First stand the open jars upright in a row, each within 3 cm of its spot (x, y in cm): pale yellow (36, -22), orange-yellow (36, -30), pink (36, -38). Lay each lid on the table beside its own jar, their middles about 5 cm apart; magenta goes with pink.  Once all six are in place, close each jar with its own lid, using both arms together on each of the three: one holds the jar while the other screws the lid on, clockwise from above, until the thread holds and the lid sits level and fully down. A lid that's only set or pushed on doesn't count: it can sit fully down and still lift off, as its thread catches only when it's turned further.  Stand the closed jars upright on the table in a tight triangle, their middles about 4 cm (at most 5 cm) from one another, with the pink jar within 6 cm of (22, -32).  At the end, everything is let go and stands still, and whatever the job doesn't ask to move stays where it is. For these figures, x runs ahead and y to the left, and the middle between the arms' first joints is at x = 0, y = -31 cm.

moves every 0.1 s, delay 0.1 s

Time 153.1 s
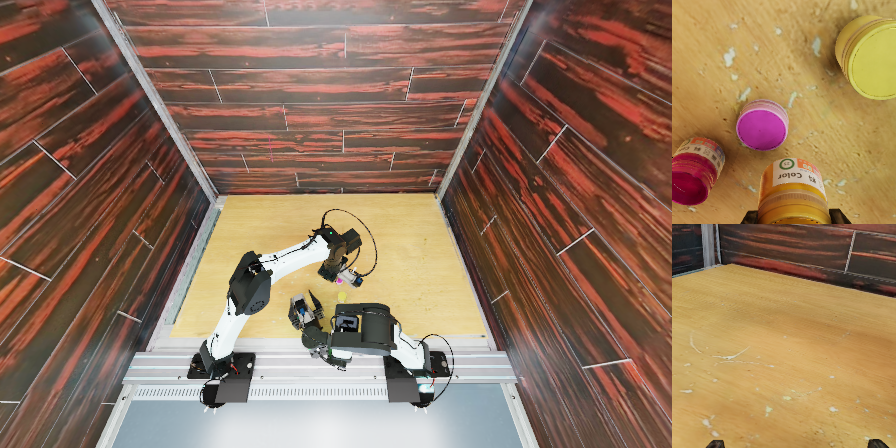C551 R467699328462507592592489538062 L496704347499600508447506416031

R500499502 L514530473490495501490
R499498502 L512528473490495501490
R500498502 L511524475491495500490
R500499503 L510522476491495500490
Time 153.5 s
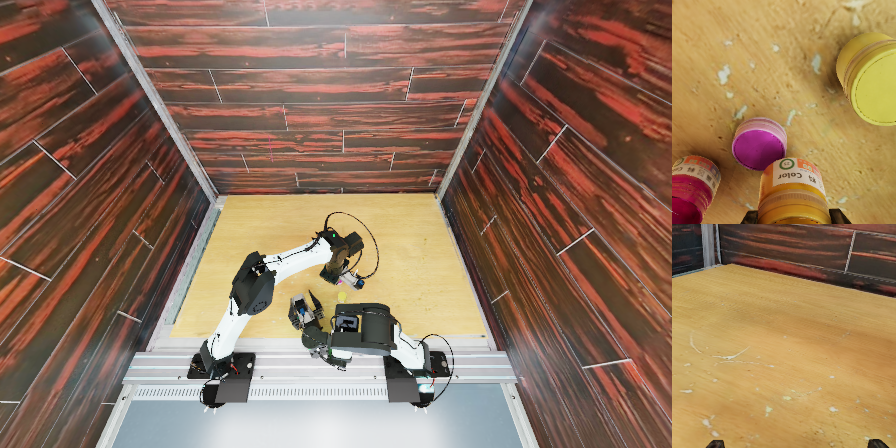C551 R467699328462507592592489538062 L497706346499600507446506416031

R500499503 L509522476491495500490
R500498503 L508521476491495500490
R500499502 L508521476491495501490
R500499502 L508520476490495501490
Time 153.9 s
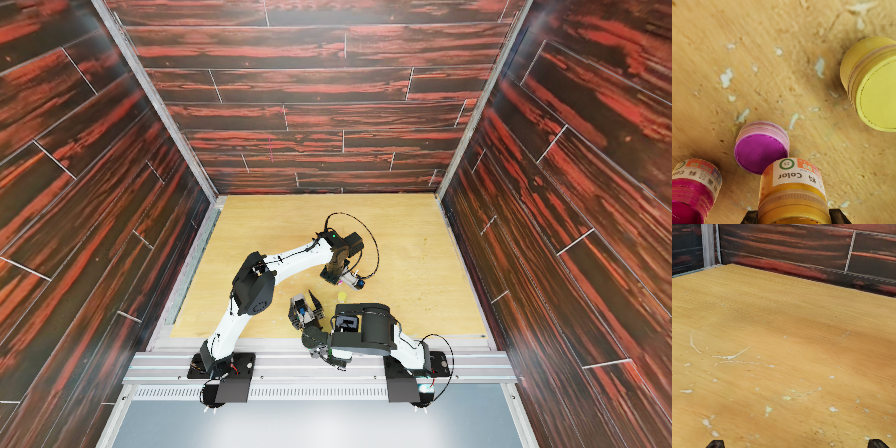C551 R467699328462507592592489538062 L497707346499600508447506416031

R500498502 L508519476491496500490
R500499503 L509519476491496500490
R500499503 L509519476491496500490
R500499502 L508519476490496500490
R500499502 L508519476490496500490
R500498503 L508519476491496500490
R500498503 L508519476490496501490
R500499503 L508519476490496501490
R500499502 L508519476491496500490
R500500500500500500500 L500500500500500500490
hold
L502501496
L506501491497498498490
